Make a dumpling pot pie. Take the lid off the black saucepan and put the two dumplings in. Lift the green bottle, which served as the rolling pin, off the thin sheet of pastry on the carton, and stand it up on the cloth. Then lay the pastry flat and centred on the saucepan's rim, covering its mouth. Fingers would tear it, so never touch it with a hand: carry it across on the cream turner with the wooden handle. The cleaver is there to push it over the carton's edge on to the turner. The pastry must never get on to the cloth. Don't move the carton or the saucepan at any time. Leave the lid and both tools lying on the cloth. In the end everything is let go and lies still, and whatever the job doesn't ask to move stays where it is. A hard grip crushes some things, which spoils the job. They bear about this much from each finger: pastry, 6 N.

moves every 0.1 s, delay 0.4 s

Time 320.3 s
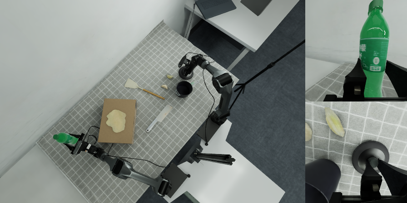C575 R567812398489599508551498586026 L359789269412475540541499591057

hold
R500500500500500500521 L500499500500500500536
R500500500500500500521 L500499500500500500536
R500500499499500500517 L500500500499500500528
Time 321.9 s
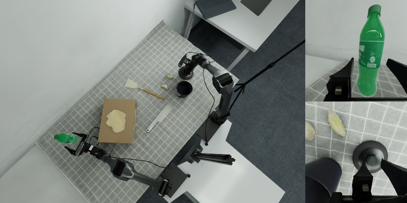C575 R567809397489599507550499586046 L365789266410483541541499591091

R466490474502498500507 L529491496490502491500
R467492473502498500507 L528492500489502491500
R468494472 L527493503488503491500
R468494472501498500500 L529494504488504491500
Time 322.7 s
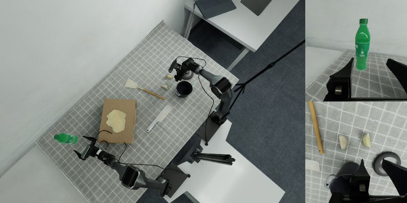C575 R548801383487599508546499589053 L383784261410510542543505590091

R468494477 L531495501487505493500
R475497481 L535496500485507492500
R481498485501499499500 L541497498484508490500
R489498491 L531497498488506493500
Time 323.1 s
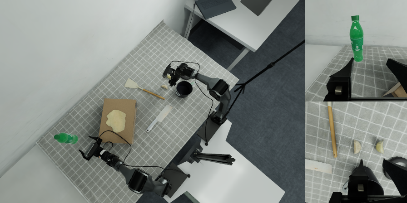C575 R535800373485599508544499590058 L394783261414527544549513586091

R494498496 L532498498487507493500
R498498499 L536499496485508492500
R499498500 L529498497489506494500
R499498500 L532499496488507493500
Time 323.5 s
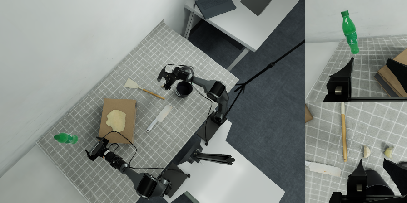C575 R527799367485598508542499591059 L405782260421543544556521580091

R499498500 L537500495486509492500
L529499496489508494500
L531500495488509493500
L536501494487510491500
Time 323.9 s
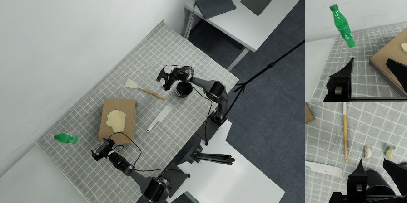C575 R527799366485599508542499591059 L415782258429556542564527572091

L541501492486511489500
L539501492486511490500
L530500494489509492500
L524498496491508494500
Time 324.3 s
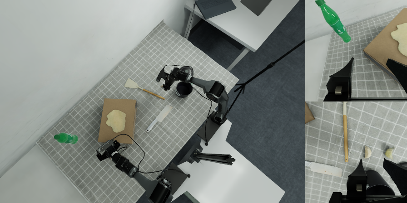C575 R526799366486599509542498591059 L425782256438567539572530562091

L519496498493507495500
L516495499494507496500
L513495499495506497500
L511495500497505498500
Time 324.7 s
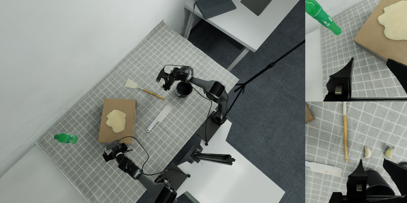C575 R526799366486599509542498591059 L436784253450579535581530550091

L509495500498504499500
L508495501498504499500
L508495501498504499500
L509495501498504498500
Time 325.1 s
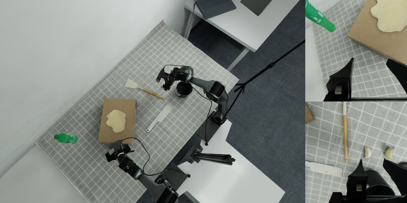C575 R526799366486599509542498591059 L442784251457585531586528543091

L507494502498503499500
L504494503
L502494503
L500494503
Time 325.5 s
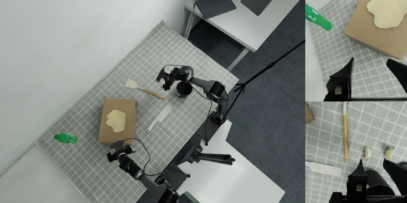C575 R526799366486599509542498591059 L445785250461588529589526538091

L500494503
L500494503
L500495502
L500497501
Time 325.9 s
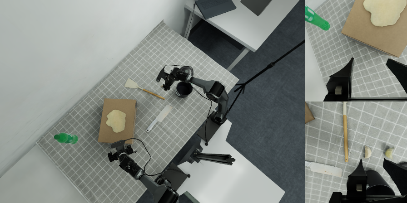C575 R526799366486599509542498591059 L446785250463589528590526536091

hold
hold
hold
R498502502499498498500
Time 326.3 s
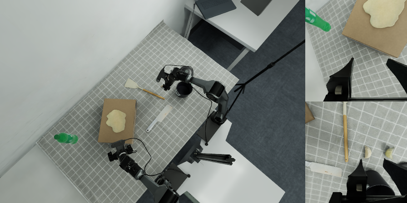C575 R526799366486599509542498591059 L446784251463588529590526536091

R497504504498497497500
R496514506497495494500
R495524508497493493500
R495535506497494495500
R497541504499496497500
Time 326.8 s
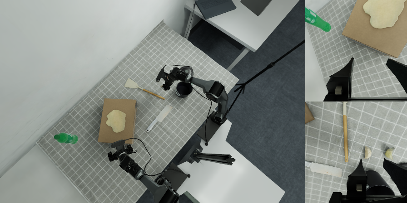C575 R526799366486599509542498591059 L446783251463588529590526536091

R498531504
R498526504
R498523503
R499517502
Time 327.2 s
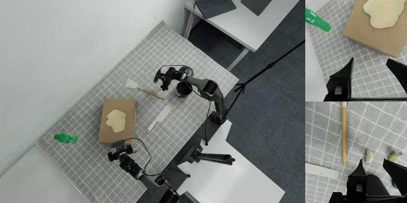C575 R524807367493600504536499593059 L446783251463588529590526536091

R501510502
R501505501
R501503501
R501503501500499500495
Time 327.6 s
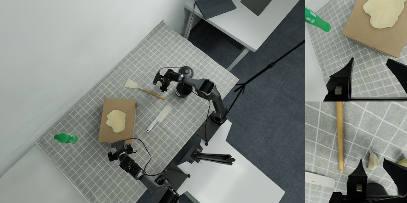C575 R523815368494600504535498594059 L446783251463588529590526536091

R502503501500499500495
R501502501500500500492
R501502501500500500492
R501501501500500500492
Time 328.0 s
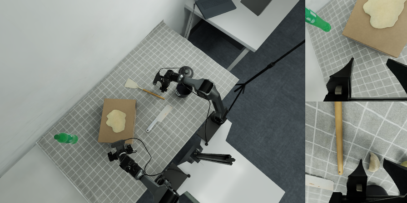C575 R523817368494600504535498594058 L446783251463588529590526536091

R501501501500500500492
R501500501500500500492
R501500501500500500492
R500500500500500500492
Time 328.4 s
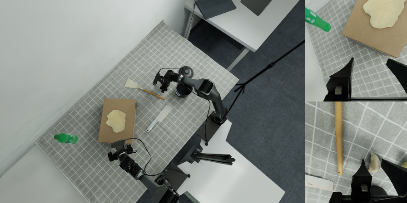C575 R523817368493600504535498594047 L446783251463588529590526536091

R500500500500500500492
R500500500500500500492
R500500500500500500492
R500500500500500500492
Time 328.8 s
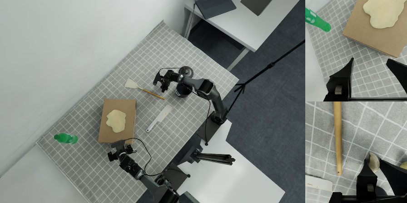C575 R523817368493600504535498594036 L446783251463588529590526536091

R500500500500500500492
R500500500500500500495
R500500500500500500495
R500493499500500501506
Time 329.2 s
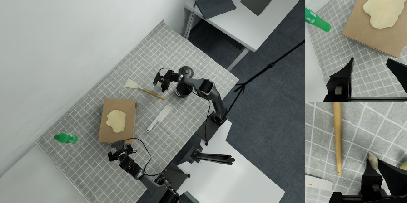C575 R523818368493600504535498594025 L446783251463588529590526536091

R501487499
R502469498501500502500
R504453497502501503500
R505442496502501504500
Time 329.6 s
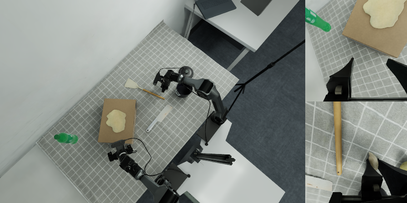C575 R523818368494600504535498594025 L446783251463588529590526536091

R505439496502501504500
R503450497502500503500
R502461498502500503500
R502477498
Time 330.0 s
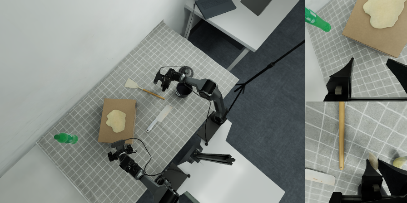C575 R524809368491599506534497594025 L446783251463588529590526536091

R501486498
R500490499
R500491499
R500491499
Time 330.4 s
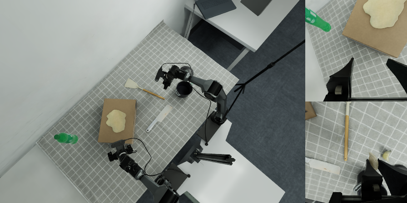C575 R525797368488599508534497594025 L446783251463588529590526536091

R499492500
R499495500
R499498500
hold
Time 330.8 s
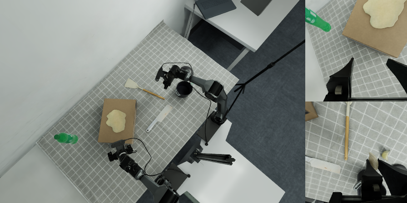C575 R525795367488599508534496594025 L446783251463588529590526536091

hold
hold
R508499497499500499500
R516499495
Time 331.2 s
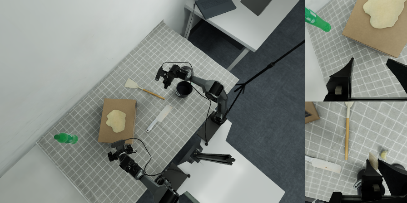C575 R525793368487599509534496594025 L446783251463588529590526536091

R530499491498499497500
R540502490498499496500
R543502489498499496500
R544502489498498496500
R543502489498498497500
R543502489498498497500
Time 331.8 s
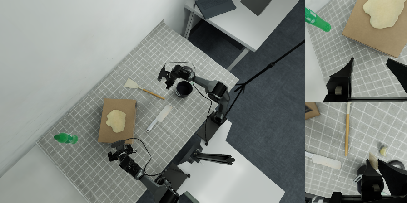C575 R530791366488599508534496594025 L446783251463588529590526536091

R530503493
R529509493499499498500
R533515492499498498500
R529515493
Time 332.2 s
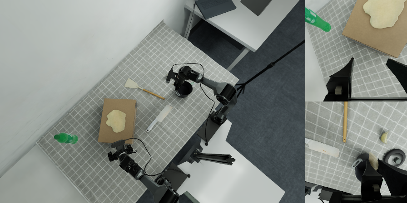C575 R545790362493600506532497595025 L446783251463588529590526536091

R516523497
R504530500
R500526502
R499527502
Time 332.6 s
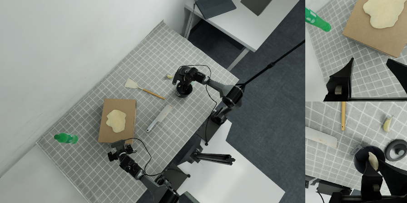C575 R556792359495600504531497595025 L446783251463588529590526536091

R500526502
R500526501
R500524500
R501519500
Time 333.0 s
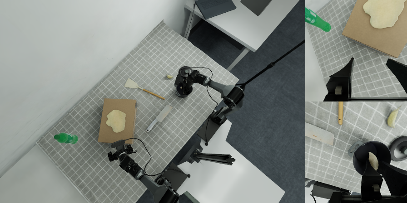C575 R558797358494600505530497595024 L446783251463588529590526536091

R501517500
R501516499
R501517499
R502518499
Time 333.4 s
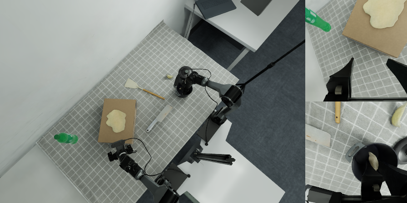C575 R558803359494600505530496595024 L446783251463588529590526536091

R502518499
R502515499
R502511499
R502509499
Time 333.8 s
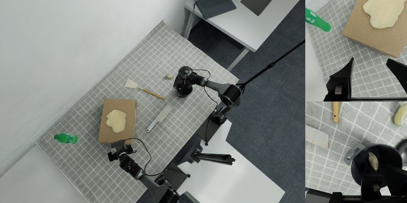C575 R558805359494600506530496595024 L446783251463588529590526536091

R502509498
R502509499
R502509499
R502506499
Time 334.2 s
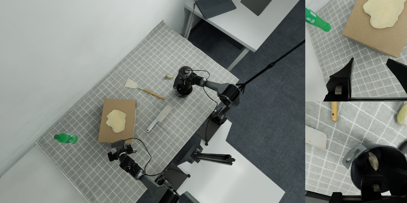C575 R558808359494600506530496595024 L446783251463588529590526536091

R501504499
hold
hold
hold
hold
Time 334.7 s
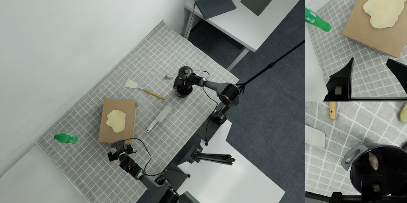C575 R558810359495600505530497595024 L446783251463588529590526536091

hold
R500500500499500499514
R500500500499500499511
R500499500500500499505
R500498500
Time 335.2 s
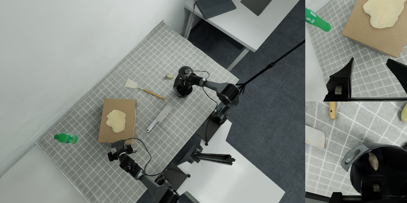C575 R558810359495600505530497595024 L446783251463588529590526536091

R500498500
R499498500
R499491500
R499484500
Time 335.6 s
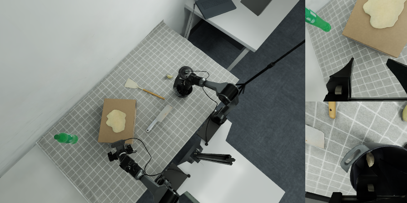C575 R558810359495600504530497595036 L446783251463588529590526536091

R502467499
R503452497
R495451507
R487456516501500501500
R480474525501499501500
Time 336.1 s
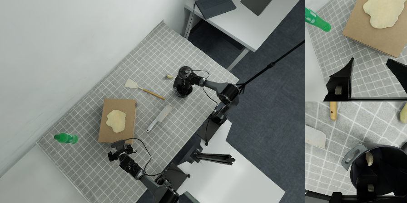C575 R558809359495600504530497595036 L446783251463588529590526536091

R477490530501499500500
R478501529501498500500
R477505530501498500507
R476506531501498500507
